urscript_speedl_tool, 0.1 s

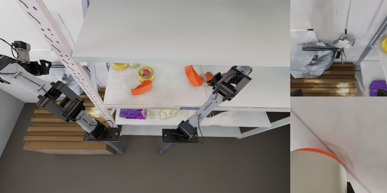R 452 816 530, -51 80 30, 46 56 -69, 15. L -510 546 461, 2 57 82, 100 -2 -1, 92. Camera 851, 1 89 46, 100 -1 0

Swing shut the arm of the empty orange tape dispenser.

speedl(in_tool([-0.059, -0.053, 0.078, 0.61, 0.01, -0.39]), a=5) # right
rq_move(255) # right
speedl(in_tool([0.000, 0.000, 0.000, 0.00, 0.00, 0.00]), a=5) # left
rq_move(0) # left
